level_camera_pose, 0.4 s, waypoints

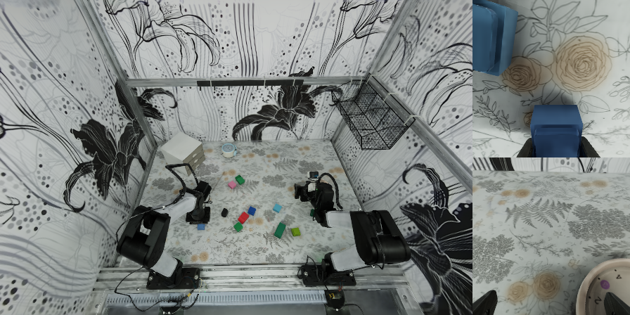R 335 826 497, -8 48 88, 100 3 8, 91. L -171 883 338, 1 100 0, 100 -1 2, 31. Camera 906, -1 77 64, 100 1 0
R584707374492548588600503508091 L457721334501600500600499502031

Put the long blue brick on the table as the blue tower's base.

L456722335500600501600500503000
